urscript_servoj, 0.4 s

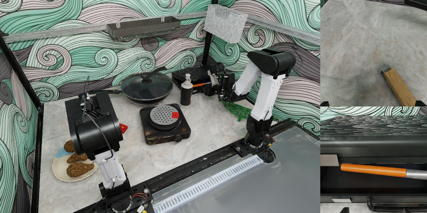R joints -3 98 22 53 -1 0, 399 -329 74, 93 -4 -37, -4 -100 -1, 50. L joints 0 83 30 21 -10 -8, 389 334 100, 84 18 -52, 22 -98 3, 82. Camera -291 292 665, 70 -32 -64, -42 -91 -1
servoj([-0.0602, 1.7022, 0.3835, 0.9304, -0.0205, 0.0073]) # right
rq_move(117) # right
servoj([0.0003, 1.4531, 0.5253, 0.3677, -0.1809, -0.1355]) # left
rq_move(28) # left

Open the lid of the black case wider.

servoj([-0.0839, 1.9611, 0.5293, 1.1566, -0.0278, -0.0009]) # right
rq_move(145) # right
servoj([-0.0679, 1.5122, 0.7597, 0.0626, 0.0112, -0.3116]) # left
rq_move(62) # left
